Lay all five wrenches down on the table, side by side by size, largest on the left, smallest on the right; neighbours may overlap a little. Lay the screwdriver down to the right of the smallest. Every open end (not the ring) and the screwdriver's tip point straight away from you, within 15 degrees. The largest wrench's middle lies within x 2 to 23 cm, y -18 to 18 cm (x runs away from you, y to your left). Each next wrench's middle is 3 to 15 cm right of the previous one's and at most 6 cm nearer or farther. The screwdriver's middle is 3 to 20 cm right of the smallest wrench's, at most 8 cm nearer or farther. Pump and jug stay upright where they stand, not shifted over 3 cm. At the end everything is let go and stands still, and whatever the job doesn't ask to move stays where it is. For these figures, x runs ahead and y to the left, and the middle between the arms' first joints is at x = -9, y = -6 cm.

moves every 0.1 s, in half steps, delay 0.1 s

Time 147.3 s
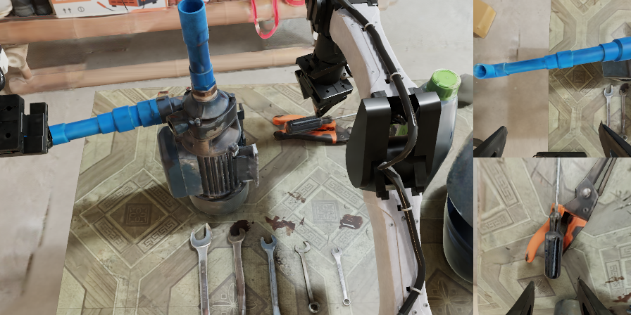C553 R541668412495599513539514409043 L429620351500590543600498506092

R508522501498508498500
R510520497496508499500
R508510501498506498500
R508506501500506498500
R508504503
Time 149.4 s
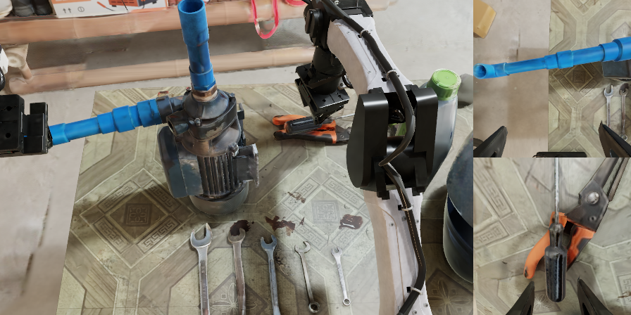C553 R541678414496599512534513407043 L429620351500590543600498506092

R492514497502500500500
R492504499
R492500501504498501500
R492498499
R492498499
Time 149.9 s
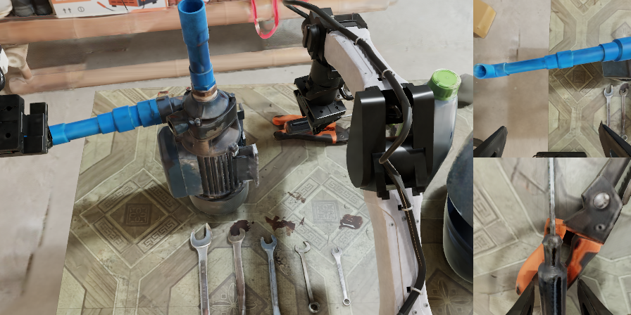C553 R542684414496599511533512406043 L429620351500590543600498506092

R490498501
R490502501502498502500
R492504499
R490504499
R492504497
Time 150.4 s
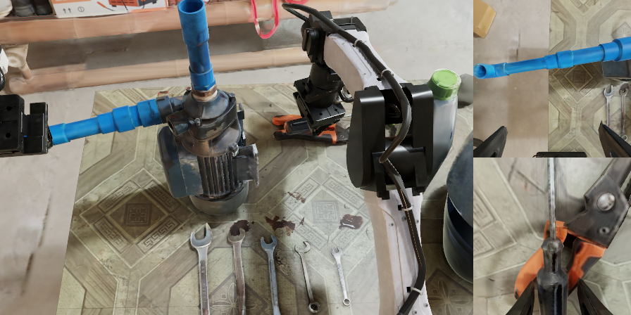C553 R541685414496599512533513407043 L429620351500590543600498506092

R492504497
R492504497
R492504497
R491504495
R492502497
R491504495
R492504497
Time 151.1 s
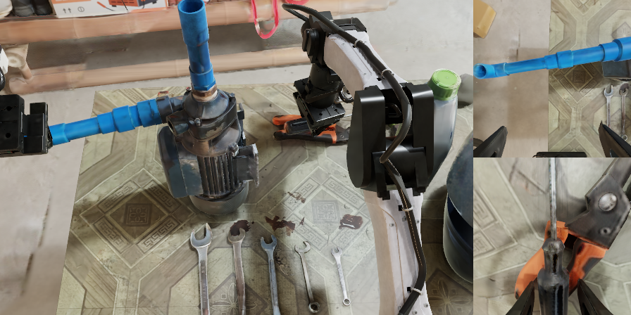C553 R541685414496599513533513407043 L429620351500590543600498506092

R492504497
R492502497
R492502497
R494502497
R494504497
R494502497
